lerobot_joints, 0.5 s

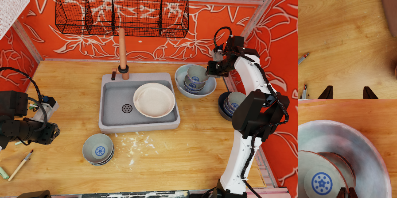R joints -10 132 126 -58 -13 -4, 551 -357 132, 46 16 -87, 0 -98 -18, 6. L joints 5 63 52 -58 7 18, 239 305 146, 37 -10 -92, -25 -97 0, 38. Camera 0 0 717, 56 -7 -83, -3 -100 7
{"right_j1.pos": -9.9, "right_j2.pos": 131.8, "right_j3.pos": 126.0, "right_j4.pos": -57.7, "right_j5.pos": -13.4, "right_j6.pos": -4.1, "right_grip.pos": 6, "left_j1.pos": 5.0, "left_j2.pos": 62.8, "left_j3.pos": 52.1, "left_j4.pos": -58.2, "left_j5.pos": 7.3, "left_j6.pos": 18.5, "left_grip.pos": 41}

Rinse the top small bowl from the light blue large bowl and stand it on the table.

{"right_j1.pos": -5.5, "right_j2.pos": 128.2, "right_j3.pos": 133.9, "right_j4.pos": -69.2, "right_j5.pos": -13.5, "right_j6.pos": -2.5, "right_grip.pos": 0, "left_j1.pos": 5.0, "left_j2.pos": 62.8, "left_j3.pos": 52.1, "left_j4.pos": -58.2, "left_j5.pos": 7.3, "left_j6.pos": 18.5, "left_grip.pos": 42}
